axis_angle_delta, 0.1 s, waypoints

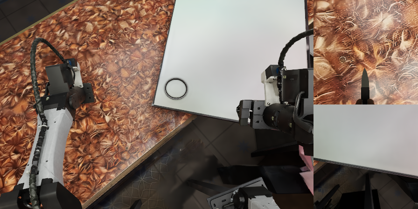R 240 -309 241, 39 -15 -91, -35 -93 0, 93. L 535 153 91, 51 -9 -85, -19 -98 -1, 7. Camera 182 -4 764, 30 -10 -95, -34 -94 -1

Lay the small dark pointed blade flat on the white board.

right position: -0.1 0.0 0.1; rotation: -0.36 -0.84 0.40 0.3; gripper: 9.3
left position: -2.0 -5.6 4.0; rotation: -0.24 -0.92 -0.32 3.6; gripper: 0.1
